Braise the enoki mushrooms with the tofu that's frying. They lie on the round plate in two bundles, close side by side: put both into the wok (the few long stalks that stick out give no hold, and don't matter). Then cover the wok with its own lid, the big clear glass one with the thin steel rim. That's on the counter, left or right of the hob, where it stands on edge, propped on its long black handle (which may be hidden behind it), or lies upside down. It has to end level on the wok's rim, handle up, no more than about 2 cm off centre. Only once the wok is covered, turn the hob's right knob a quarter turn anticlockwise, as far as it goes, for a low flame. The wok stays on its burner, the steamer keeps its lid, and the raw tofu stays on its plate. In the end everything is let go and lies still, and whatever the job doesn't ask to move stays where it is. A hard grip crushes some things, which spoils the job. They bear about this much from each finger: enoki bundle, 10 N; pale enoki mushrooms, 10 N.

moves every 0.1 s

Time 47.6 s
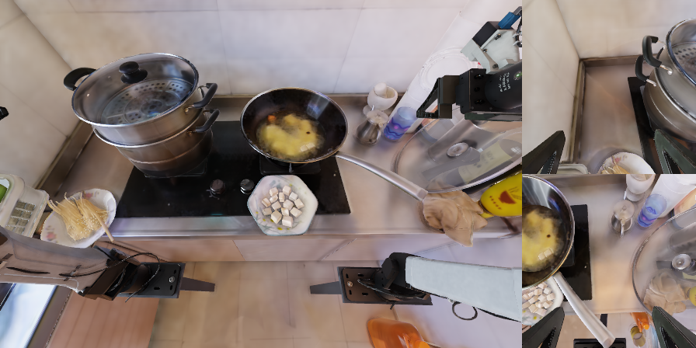C558 R588565326499587549600502497093 L354566335498556583600507497092

L500514493495495497460
L500527486491489495460
L500522486492490496478
L502518483491488498500
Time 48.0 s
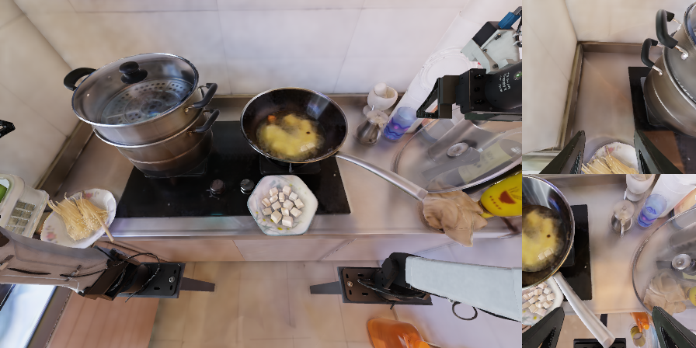C558 R588565326499587549600502497093 L354576332497564577600500504050

L503518481491486498500
L502514484492488499500
L500518482491486498500
L500523480490485497500
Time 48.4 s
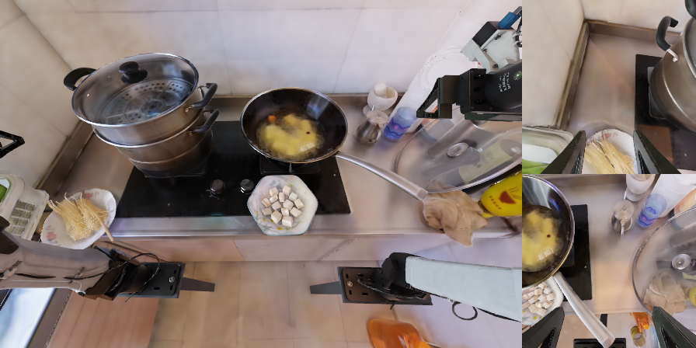C558 R588565326499587549600502497093 L355585326491572569599497516050

L501518483492487498500
L500519482491486498500
L500523480490485498500
L501518482492487498500
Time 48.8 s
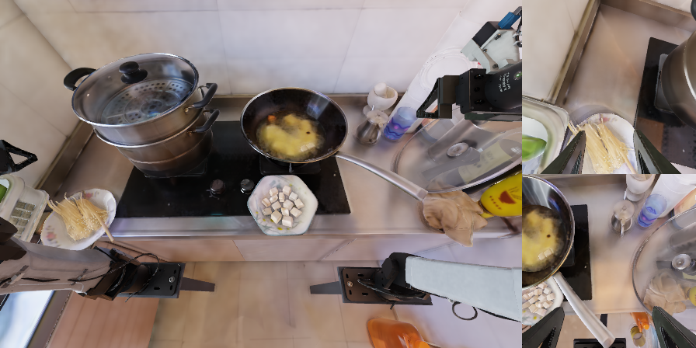C558 R588565326499587549600502497093 L356595320487580559595494529050

L501520482491486498500
L500523480490485499500
L501519483492487499500
L501521482491486499500
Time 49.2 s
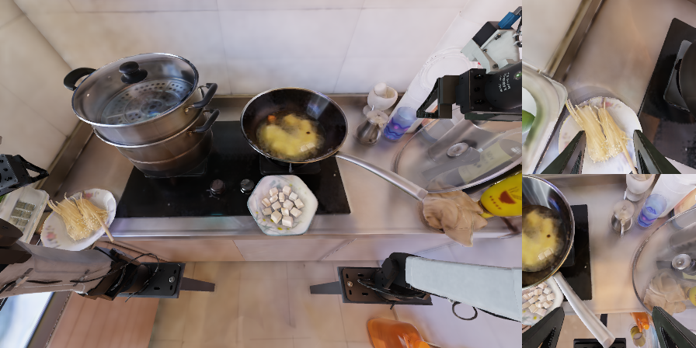C558 R588565326499587549600502497093 L356604314484586548590493542050

L501523481490485499500
L502519483492487499500
L501521482491486499500
L501524481490485499500
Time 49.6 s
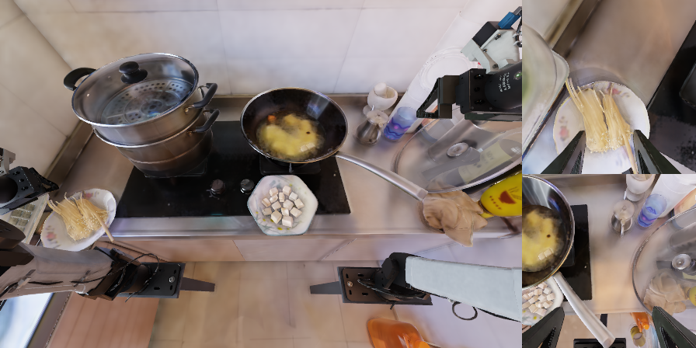C558 R588565326499587549600502497093 L358614308482591537584494554050

L501520483491487499500
L501521482491487499500
L500520483491487500500
L501522483491487499500
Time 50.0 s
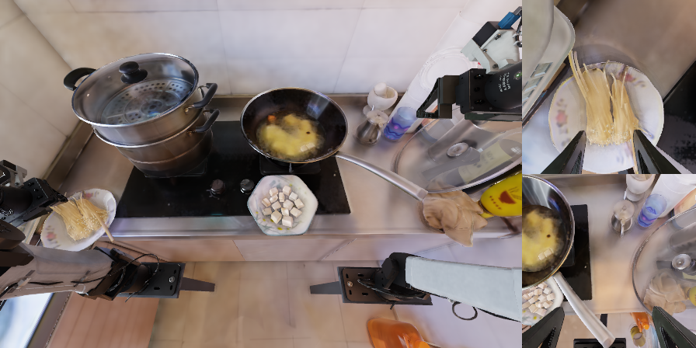C558 R588565326499587549600502497093 L359622301482595525576497565050

L499514488494490500500
L499512490494492500500
L499513491495493500500
L500514491494493499500
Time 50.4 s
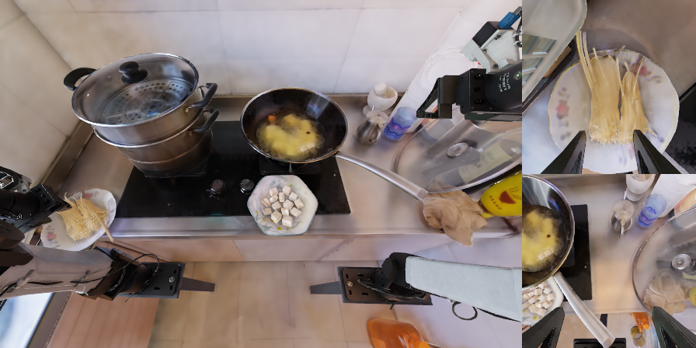C558 R588565326499587549600502497093 L360626298481596519571500571050

L500513492495494499500
L499510493496494500500
L499509494496495500500
L499508494496495500500
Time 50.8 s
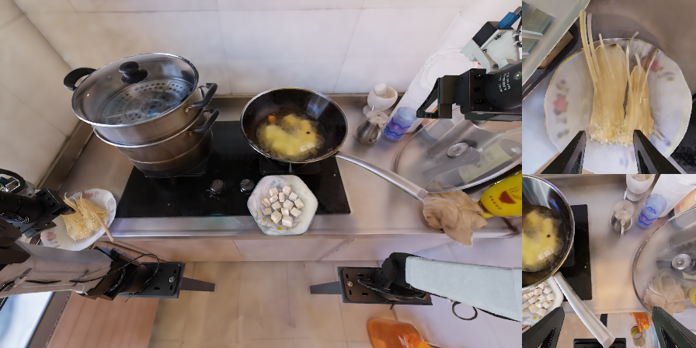C558 R588565326499587549600502497093 L360630296482597515567501574050

L499508495496496500500
L499507495496496500500
L499505497497497500500
L499503498
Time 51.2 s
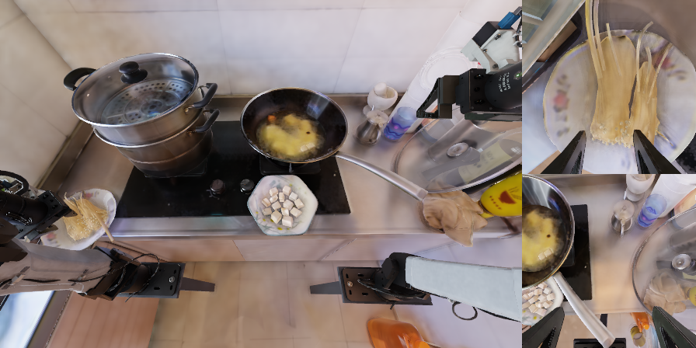C558 R588565326499587549600502497093 L361632295483598512565502576050

L499502499
L499501500
hold
hold
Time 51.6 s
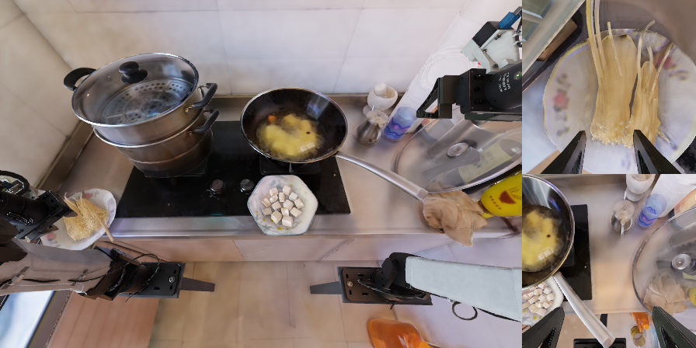C558 R588565326499587549600502497093 L361632295483598511565503576050

hold
hold
hold
hold
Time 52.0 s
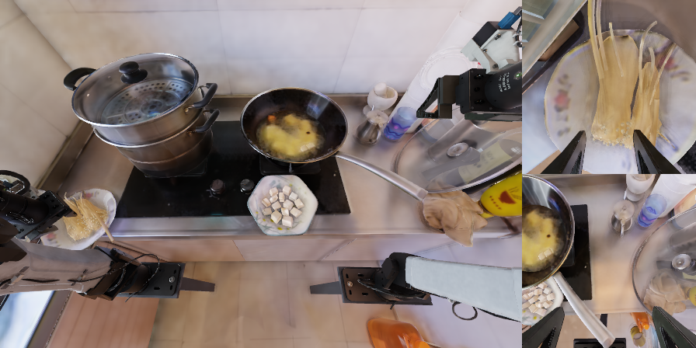C558 R588565326499587549600502497093 L360632294482598510564504577050

hold
L496502504500507500500
L493504508500514500500
L493506509501513500500
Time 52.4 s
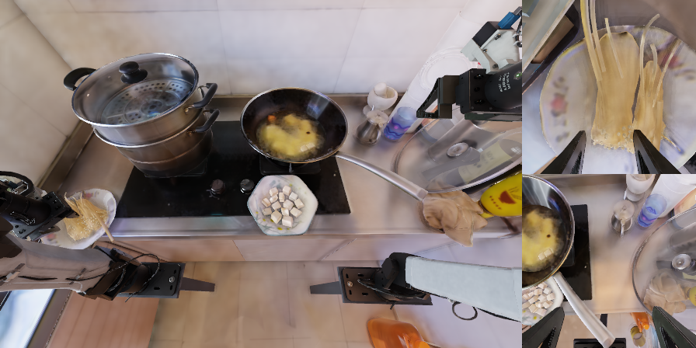C558 R588565326499587549600502497093 L360634295484598509568504573050

L492503508502510502500
L492504508503506502500
L495508507502504501500
L498512505502503499500
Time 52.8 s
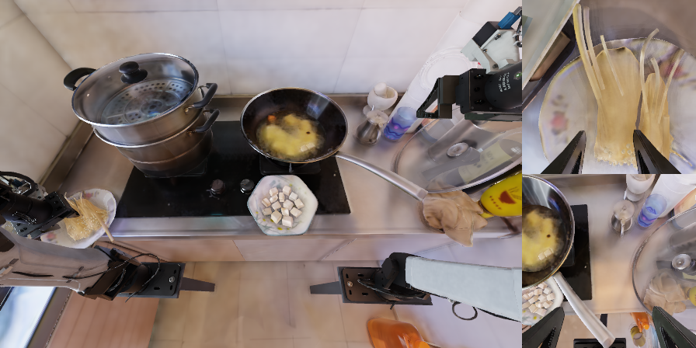C558 R588565326499587549600502497093 L357637297481598511571506570050

L501512504501502498500
L502510504501502498500
L502509504
L502508504
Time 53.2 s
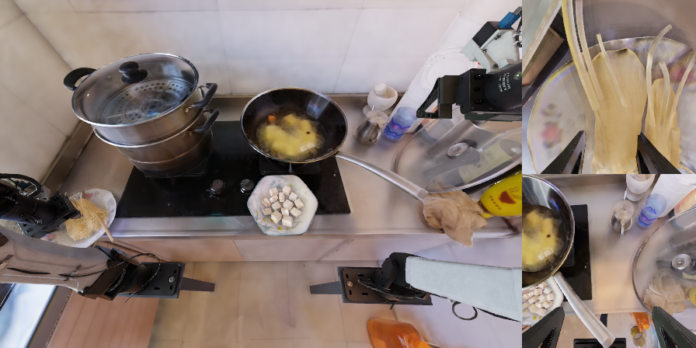C558 R588565326499587549600502497093 L356640297482598511572506569050

L502509503
L502508503
L502505502
L502502502
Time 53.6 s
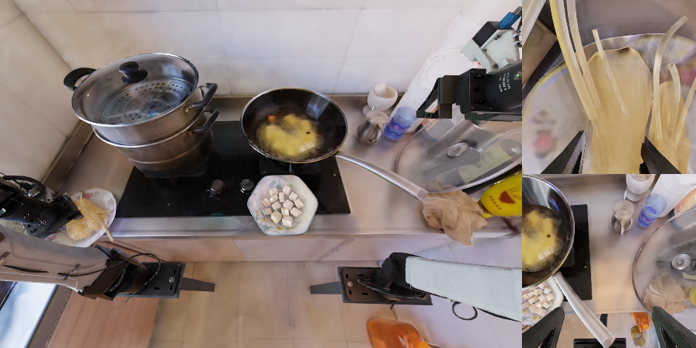C558 R588565326499587549600502497093 L356642297482598510572506569050

L502500502
L502500502
L502500502
L502500502
L502500502
hold
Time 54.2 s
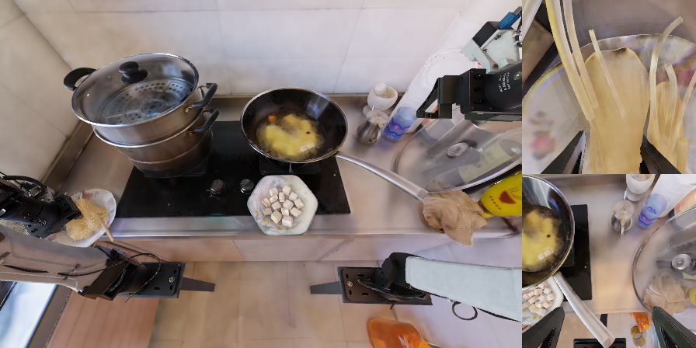C558 R588565326499587549600502497093 L357643298483598511572505569050

hold
hold
hold
L500500500500501500495
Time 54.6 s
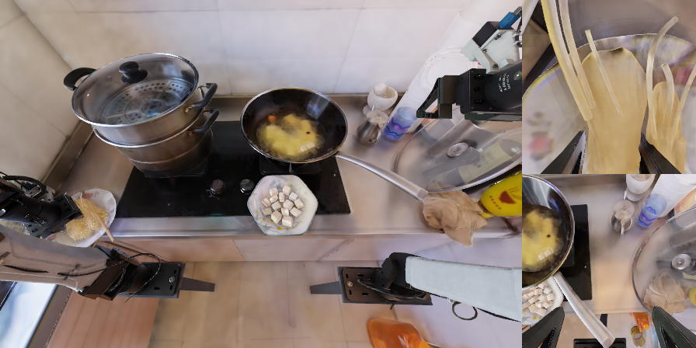C558 R588565326499587549600502497093 L357643298483598512573504569049

L500500500500500500495
L499500500500500500495
L499500499500500501495
L499500499500500501495
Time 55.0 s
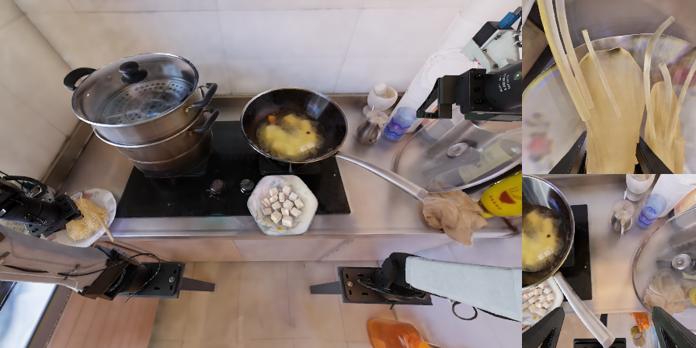C558 R588565326499587549600502497093 L357643298483598512573504568041

L499500499500500500495
L499499499500500501495
L498499500500500501495
hold
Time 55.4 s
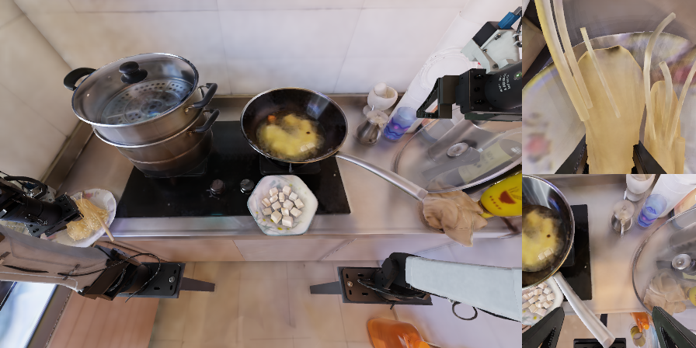C558 R588565326499587549600502497093 L357643298483598512573504568035

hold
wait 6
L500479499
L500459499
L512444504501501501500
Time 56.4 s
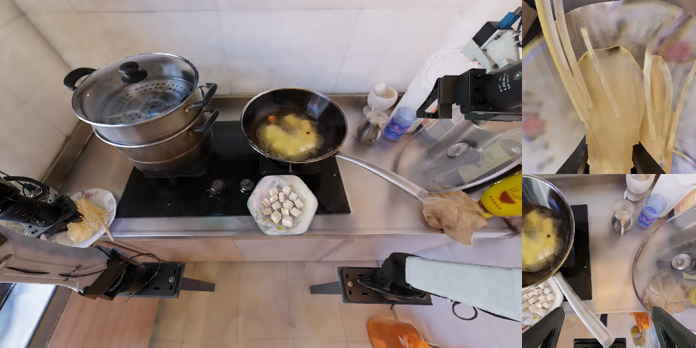C558 R588565326499587549600502497093 L362639296490599509574502568034

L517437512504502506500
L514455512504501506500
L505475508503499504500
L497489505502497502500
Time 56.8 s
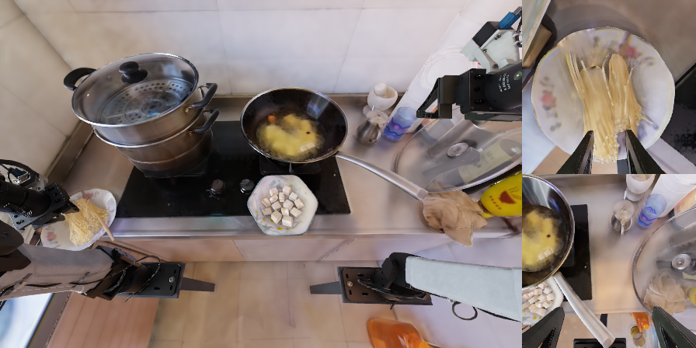C558 R588565326499587549600502497093 L366627298486598512576503565034

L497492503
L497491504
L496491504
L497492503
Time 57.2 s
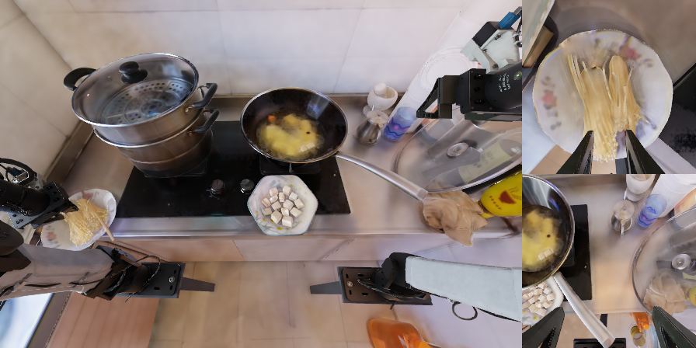C558 R588565326499587549600502497093 L366626299486598512575502567034

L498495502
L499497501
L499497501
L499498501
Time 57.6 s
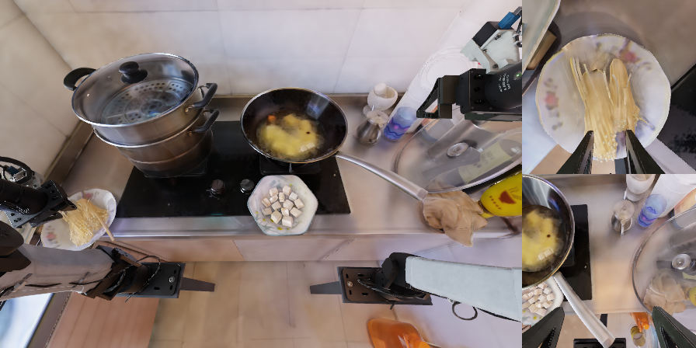C558 R588565326499587549600502497093 L365625299485598513574502567034

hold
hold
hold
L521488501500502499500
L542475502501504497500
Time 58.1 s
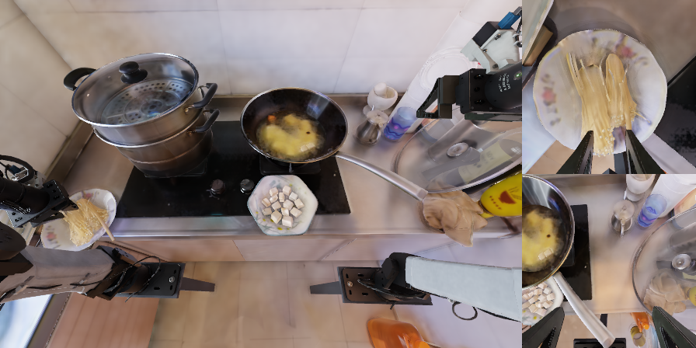C558 R588565326499587549600502497093 L370623299487598512576502565034

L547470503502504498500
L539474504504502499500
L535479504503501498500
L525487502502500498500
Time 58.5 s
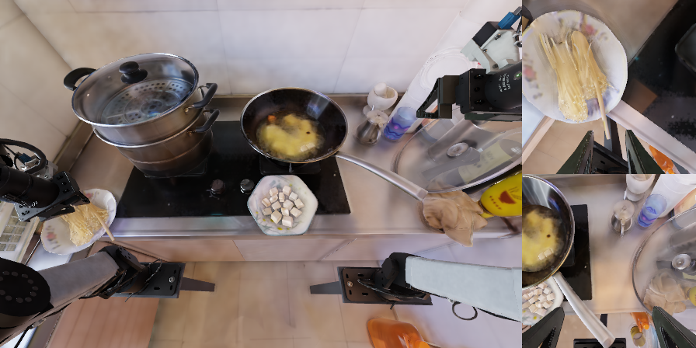C558 R588565326499587549600502497093 L384614299488598514580500561034

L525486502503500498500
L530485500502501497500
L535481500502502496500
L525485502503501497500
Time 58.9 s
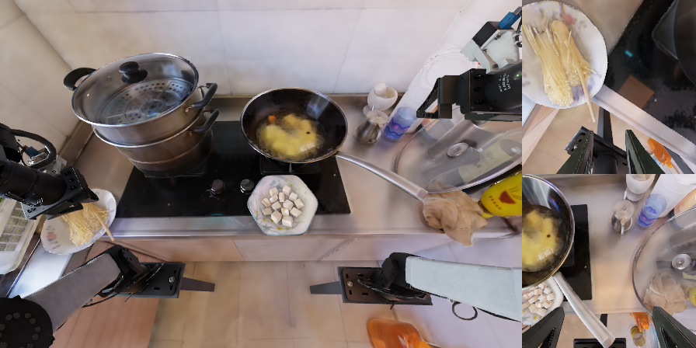C558 R588565326499587549600502497093 L393609298491598516582499557034

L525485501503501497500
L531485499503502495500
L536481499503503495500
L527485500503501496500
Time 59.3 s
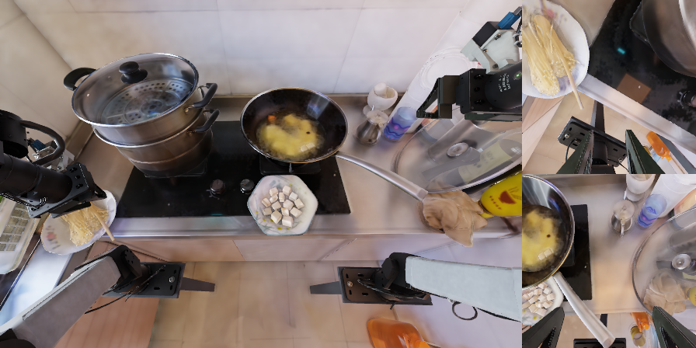C558 R588565326499587549600502497093 L404602297494598520585495552034

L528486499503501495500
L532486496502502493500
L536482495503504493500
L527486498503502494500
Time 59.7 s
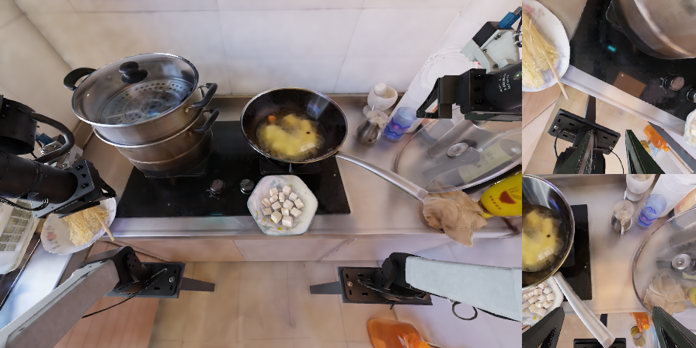C558 R588565326499587549600502497093 L415596296499597524589490545034

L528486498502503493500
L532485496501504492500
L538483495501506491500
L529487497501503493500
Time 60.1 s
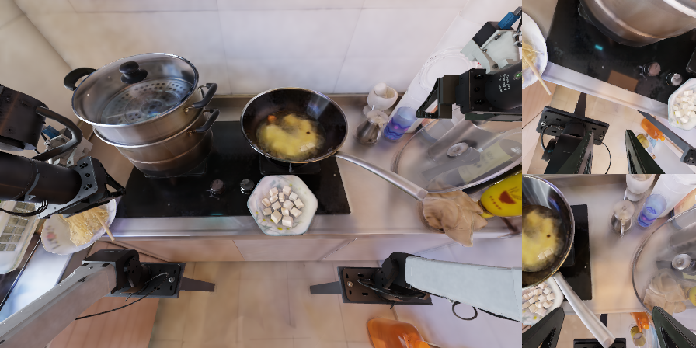C558 R588565326499587549600502497093 L425590294507596528592483535034

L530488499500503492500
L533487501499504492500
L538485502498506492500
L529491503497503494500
